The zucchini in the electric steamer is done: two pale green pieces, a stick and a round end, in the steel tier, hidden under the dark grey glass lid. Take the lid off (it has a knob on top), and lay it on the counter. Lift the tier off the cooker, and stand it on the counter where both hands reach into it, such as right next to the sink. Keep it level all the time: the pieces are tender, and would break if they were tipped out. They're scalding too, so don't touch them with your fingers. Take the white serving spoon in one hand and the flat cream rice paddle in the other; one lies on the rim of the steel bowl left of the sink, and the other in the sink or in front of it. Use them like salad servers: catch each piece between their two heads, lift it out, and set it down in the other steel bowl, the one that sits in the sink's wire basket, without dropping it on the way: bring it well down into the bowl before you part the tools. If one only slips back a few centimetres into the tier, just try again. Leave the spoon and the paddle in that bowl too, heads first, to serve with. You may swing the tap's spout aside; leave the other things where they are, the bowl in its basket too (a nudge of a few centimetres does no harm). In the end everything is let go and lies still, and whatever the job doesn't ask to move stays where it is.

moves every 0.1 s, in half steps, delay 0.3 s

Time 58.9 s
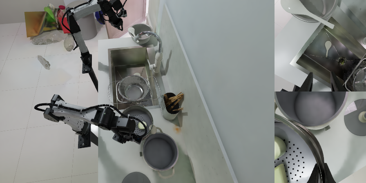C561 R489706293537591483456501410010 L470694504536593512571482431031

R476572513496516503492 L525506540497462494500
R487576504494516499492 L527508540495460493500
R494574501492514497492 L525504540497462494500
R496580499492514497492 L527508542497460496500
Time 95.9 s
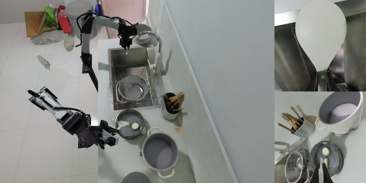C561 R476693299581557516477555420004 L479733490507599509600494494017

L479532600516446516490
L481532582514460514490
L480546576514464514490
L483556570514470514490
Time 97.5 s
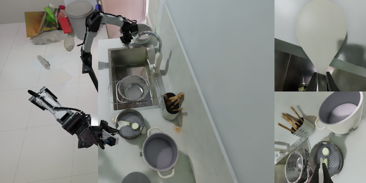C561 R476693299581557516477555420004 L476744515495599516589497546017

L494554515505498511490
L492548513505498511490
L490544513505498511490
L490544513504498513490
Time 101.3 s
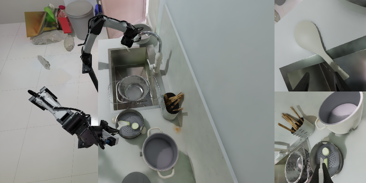C561 R476693299581557516477555420004 L476743512482589542588533467043

L532450502552572503500
L530448500556568503500
L531446498558566504500
L529444496560560504500
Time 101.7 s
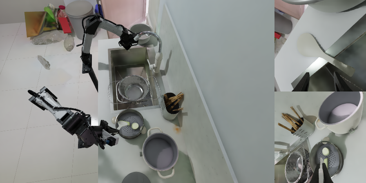C561 R476693299581557516477555420004 L475742511494579561569547445043

L525442491564558504500
L520442486566552507500
L516442484565548509500
L519446480565542513500
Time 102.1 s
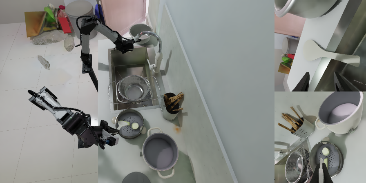C561 R476693299581557516477555420004 L472744508508564577542568439043

L519448478564538517500
L532462474560534522500
L540482471557530530500
L557516469549528541500
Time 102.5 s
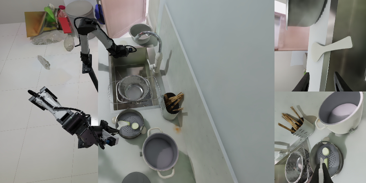C561 R476693299581557516477555420004 L469745505522543588514588454043

L567536466544526546500
L558514475531518528500
L553484483517510506500
L544458488508506487500
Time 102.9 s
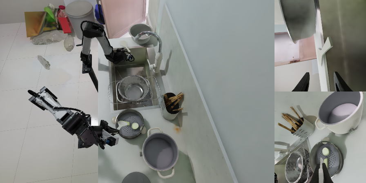C561 R476693299581557516477555420004 L471750501530527591484596477043

L540460489504502482500
L532466490504502484500
L530470490502502486500
L523474491502502488500
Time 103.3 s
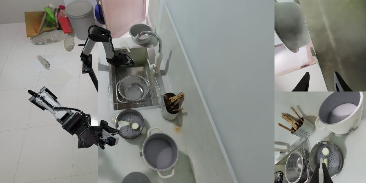C561 R476693299581557516477555420004 L475754499533523592470595487043

L515482494499502492500
L508488497
L504492499
L504492499
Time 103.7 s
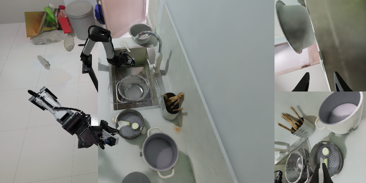C561 R476693299581557516477555420004 L478751498534520592473596489043

L504492499
L504492499
L502494500
hold
hold
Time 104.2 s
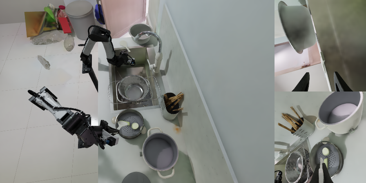C561 R476693299581557516477555420004 L478750498535520592475596489043

L498504500
L498504500
L506502517
L514500532500500500500
L522500545
L525506552
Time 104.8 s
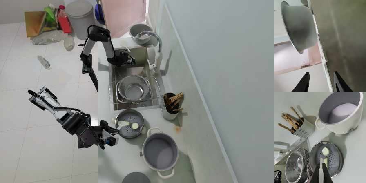C561 R476693299581557516477555420004 L479749498535519592476596489043

L528514546
L527524538497506504500
L524532535497508506500
L521534537497508506500
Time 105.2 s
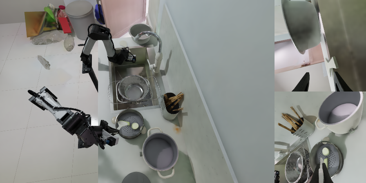C561 R476693299581557516477555420004 L481747504533518593479597489043

L517532526497508506500
L512532514497508506500
L510530503497508508500
L508532503497506508500
